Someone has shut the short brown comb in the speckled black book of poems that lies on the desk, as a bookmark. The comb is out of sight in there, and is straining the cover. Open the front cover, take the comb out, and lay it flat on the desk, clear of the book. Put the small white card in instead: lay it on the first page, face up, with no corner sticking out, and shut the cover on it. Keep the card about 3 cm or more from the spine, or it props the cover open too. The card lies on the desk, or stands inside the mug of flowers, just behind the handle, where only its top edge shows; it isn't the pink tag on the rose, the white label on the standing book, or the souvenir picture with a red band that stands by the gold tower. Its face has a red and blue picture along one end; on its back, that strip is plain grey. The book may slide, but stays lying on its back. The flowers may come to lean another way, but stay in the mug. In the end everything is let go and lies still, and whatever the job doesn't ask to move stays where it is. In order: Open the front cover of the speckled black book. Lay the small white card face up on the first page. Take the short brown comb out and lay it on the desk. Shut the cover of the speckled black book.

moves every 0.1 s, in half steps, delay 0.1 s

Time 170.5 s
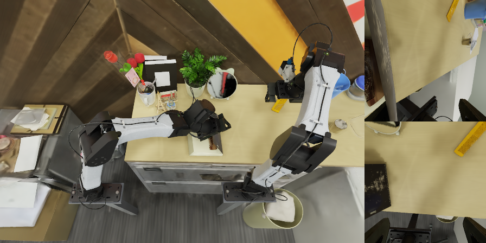C560 R587660361494597524600506501092 L540688344574564521566425500085

L544502511502492504500
L537508512502492504500
L535512511502492504500
L539512508503494502500
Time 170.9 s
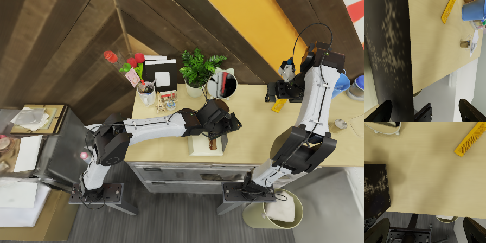C560 R587660361494597524600506501092 L550686345572565525567426500085

L529514505
L522514506
L518514505
L516514504499496502500
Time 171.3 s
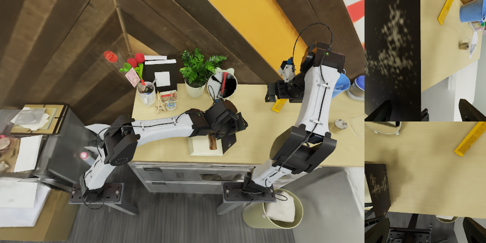C560 R587660361494597524600506501092 L555687346572564526567426499085

L515516502
L515516502501496503500
L516518500
L513518501
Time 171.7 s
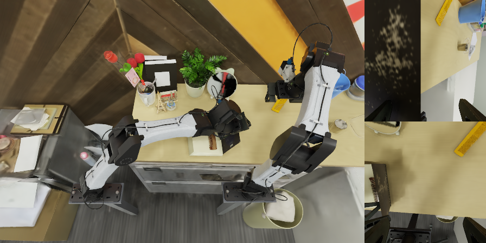C560 R587660361494597524600506501092 L558687346572564527567425499085

L506518501
L501518503
L502518501
L502518501
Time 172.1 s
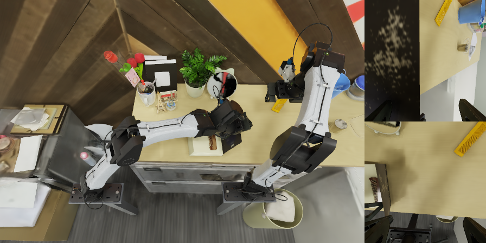C560 R587660361494597524600506501092 L559687346572564528567426499085

L502518501
L500518500
L498518499
L498516499
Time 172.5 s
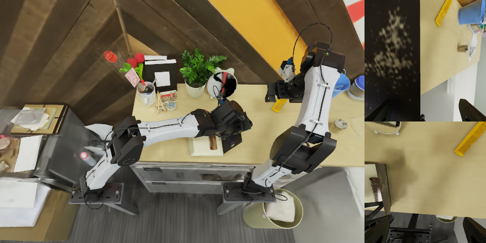C560 R587660361494597524600506501092 L559687347571564528567426500085

L499516497
L499512497
L499512497
L499508497
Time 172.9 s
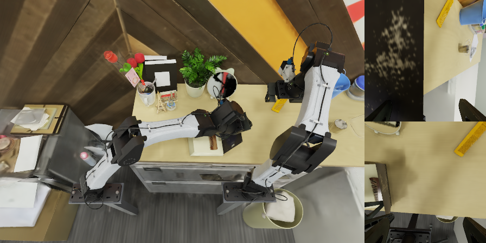C560 R587660361494597524600506501092 L559688347571565529567426500085

L499508497
L499506497
L499506497
L499506497
L498506499
L498506499
L498506499
L498504499
L498504499
L498504499
L498504499
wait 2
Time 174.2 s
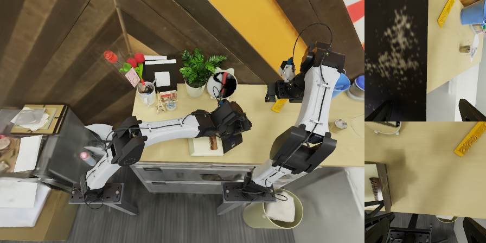C560 R587660361494597524600506501092 L559689347570565529568426500085

hold
hold
R500500500500498500466 L482476492500500500460
R500500500500498500466 L464454487500500500460
R500500500500500500484 L451420481499500497460
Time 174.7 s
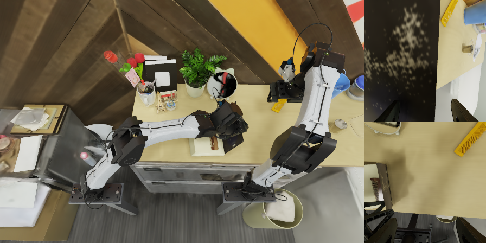C560 R587660361494597524600506501067 L557692346568567528570428501056

L460392485503500490469
L446398495499490493478
L439410507495480493491
L428408514491474492495
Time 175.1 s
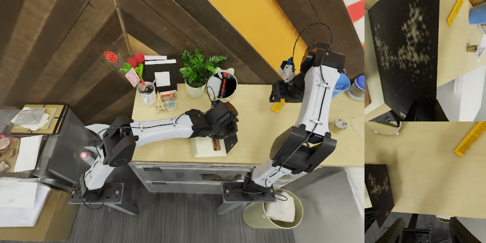C560 R587660361494597524600506501059 L550688344565570529573431504018

L419406525491468492500
L413404531492466493500
L407402546495462493500
R486504497 L405400554498458492500
